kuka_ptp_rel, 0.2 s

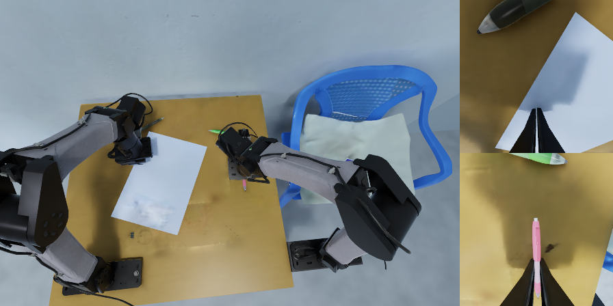R joints 41 104 62 -39 9 41, 268 -100 16, 20 -1 -98, -1 -100 1, 9. L joints -15 112 73 -53 1 -23, 327 223 12, -4 1 -100, 12 -99 -1, 3. Camera 59 -4 729, 36 -8 -93, -9 -99 5

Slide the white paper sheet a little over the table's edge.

R: GRIP(0.0)
L: PTP_REL {A1 -0.04, A2 -0.13, A3 -0.14, A4 0.02, A5 -0.04, A6 -0.14}
L: GRIP(3.0)
